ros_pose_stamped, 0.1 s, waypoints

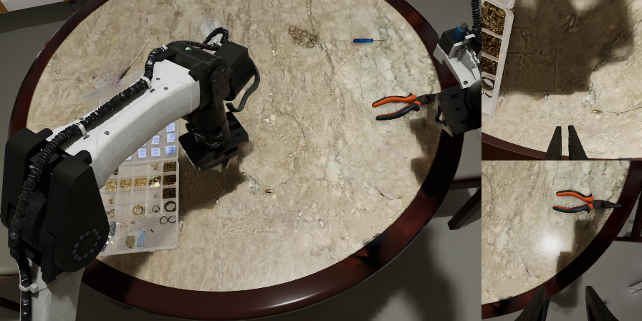R 420 -287 168, 39 14 -91, 34 -94 0, 40. L 375 94 89, -2 -1 -100, 54 -84 0, 7. Camera 10 -17 727, 50 10 -86, 5 -99 -9
right_pose: {position: {x: 0.4203, y: -0.2872, z: 0.1676}, orientation: {x: -0.963, y: -0.169, z: -0.208, w: 0.034}}
right_gripper: {position: 0.0401}
left_pose: {position: {x: 0.3746, y: 0.0943, z: 0.0890}, orientation: {x: 0.959, y: 0.283, z: -0.010, w: 0.003}}
left_gripper: {position: 0.0072}

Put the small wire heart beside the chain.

right_pose: {position: {x: 0.4202, y: -0.2869, z: 0.1680}, orientation: {x: -0.963, y: -0.170, z: -0.206, w: 0.036}}
right_gripper: {position: 0.0396}
left_pose: {position: {x: 0.3619, y: 0.1240, z: 0.0968}, orientation: {x: 0.967, y: 0.256, z: -0.010, w: -0.004}}
left_gripper: {position: 0.0000}
